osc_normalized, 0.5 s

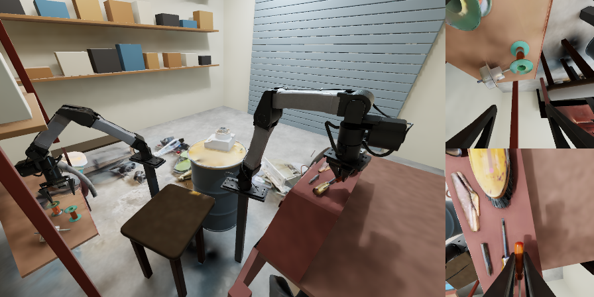R -60 -634 231, 19 -15 -97, -51 -86 3, 14. L -368 481 -31, -21 -46 -86, 90 -43 2, 80. Camera -638 -481 592, 79 36 -49, 42 -91 0

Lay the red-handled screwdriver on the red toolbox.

[-0.018, -0.014, -0.086, 0.009, -0.002, -0.006, 1.00, 0.000, 0.000, 0.000, 0.000, 0.000, 0.000, -0.75]
